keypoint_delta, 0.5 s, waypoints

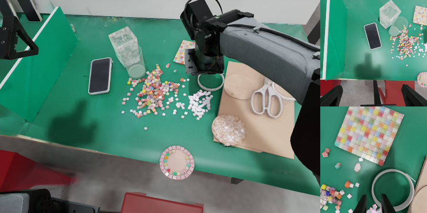R 77 502 406, -1 92 40, 100 1 0, 23. L -308 250 281, 11 89 45, 98 -3 -19, 92. Camera 566, -9 87 48, 100 10 0

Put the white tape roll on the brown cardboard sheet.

R495543498509503497500502496
